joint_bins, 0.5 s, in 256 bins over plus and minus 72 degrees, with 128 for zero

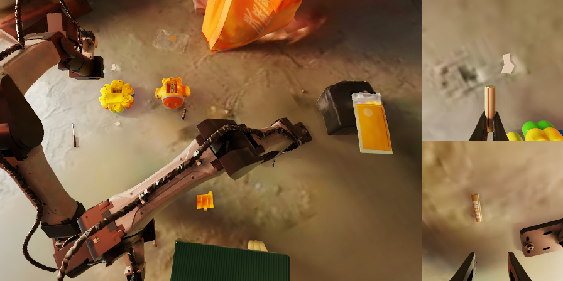R joints 98 135 124 -75 2 -68, -61 162 71, 2 7 -100, 25 97 8, 37. L joints -19 126 98 -43 3 6, 468 135 39, 29 -16 -94, -43 -90 1, 8. Camera -122 -20 701, 30 -13 -94, -42 -91 -1

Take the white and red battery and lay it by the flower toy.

130 130 124 134 128 129 104 128 130 125 133 128 128 0
